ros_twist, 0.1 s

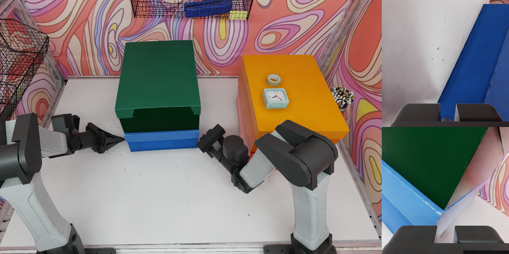R 393 -61 43, 83 53 -17, 55 -74 39, 0. L 388 241 39, 59 -63 -51, 45 -28 85, 0. Camera -110 3 768, 60 -1 -80, -2 -100 1

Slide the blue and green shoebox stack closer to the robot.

right_twist: {linear: {x: 0.005, y: 0.003, z: 0.003}, angular: {x: 0.00, y: 0.00, z: 0.00}}
right_gripper: {position: 0.000}
left_twist: {linear: {x: 0.000, y: 0.000, z: 0.000}, angular: {x: 0.00, y: 0.00, z: 0.00}}
left_gripper: {position: 0.000}
